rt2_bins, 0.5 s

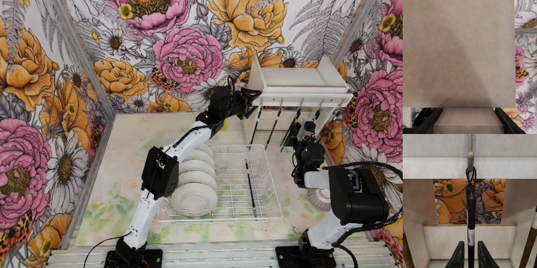R 448 -339 227, 99 -4 14, -4 -100 0, 17. L 492 -166 333, 44 -90 -1, 1 -1 100, 59. Camera -137 63 868, 65 -1 -76, -2 -100 -1

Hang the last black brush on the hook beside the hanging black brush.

0 97 138 123 128 157 128 209 128 128 128 128 128 128 126
